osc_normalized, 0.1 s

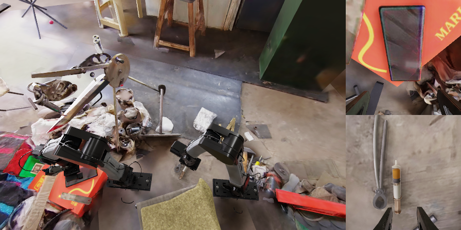R 136 -45 101, 9 -10 -99, -43 -90 5, 35. L 33 506 220, -1 -4 -100, 91 41 -2, 92. Camera -165 49 1137, 51 2 -86, 8 -100 2

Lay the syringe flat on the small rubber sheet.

[0.003, -0.003, -0.017, 0.000, 0.000, 0.000, 0.25, -0.003, 0.004, -0.015, 0.003, -0.004, 0.005, -1.00]
